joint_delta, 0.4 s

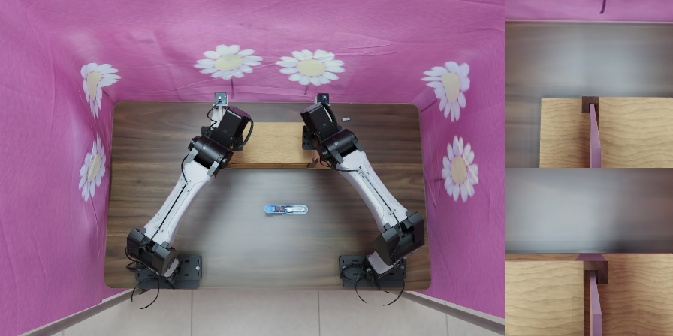R joints 30 105 93 -58 11 28, 384 -130 162, 40 0 -92, -1 -100 -1, 3. L joints -32 100 99 -64 -15 -29, 377 132 220, 49 1 -87, 1 -100 -1, 3. Camera 82 57 1314, 17 0 -99, 0 -100 0

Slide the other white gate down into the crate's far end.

R498521462555498494497 L499494496507500499497
